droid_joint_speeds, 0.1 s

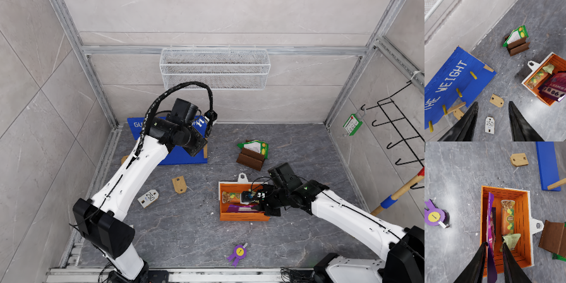R joints 33 73 47 -35 -19 -56, 229 -97 119, 21 52 -83, 97 -2 24, 24. L joints -27 96 104 -61 0 23, 382 109 292, 54 -29 -79, -70 -68 -23, 47. Camera -121 65 891, 64 -1 -77, -1 -100 1

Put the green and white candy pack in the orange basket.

[-0.42, 0.55, 0.88, -0.40, -0.20, -0.06, 0.30, 0.00, 0.00, 0.00, 0.00, 0.00, 0.00, 0.51]
